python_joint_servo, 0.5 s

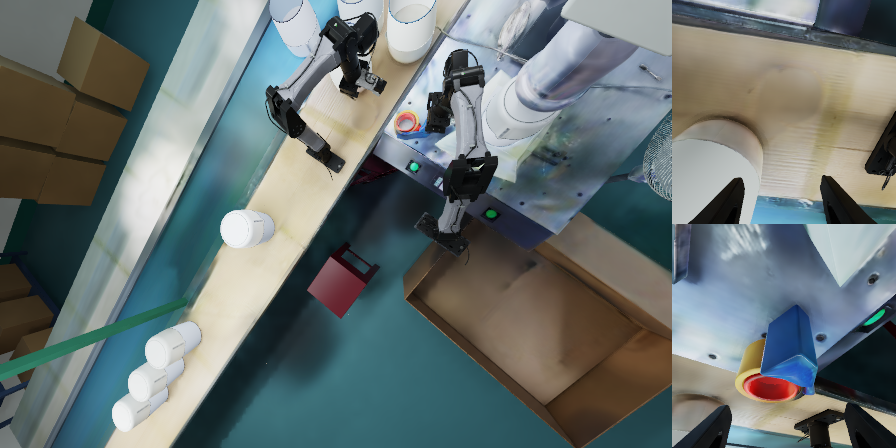R joints 38 121 113 -78 -17 97, 305 -13 111, -13 27 -95, -86 -50 -2, 81. L joints -12 88 87 -89 1 68, 254 259 170, 0 0 -100, -99 -17 0, 57. Camera -46 -136 969, -18 21 -96, 55 -78 -28
right.servo_j([0.655, 2.109, 1.977, -1.365, -0.291, 1.696])
right.gripper.move(0.081)
left.servo_j([-0.208, 1.532, 1.520, -1.546, 0.010, 1.195])
left.gripper.move(0.057)

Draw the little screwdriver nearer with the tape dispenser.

right.servo_j([0.648, 2.133, 2.000, -1.381, -0.332, 1.734])
right.gripper.move(0.080)
left.servo_j([-0.208, 1.530, 1.520, -1.555, 0.010, 1.183])
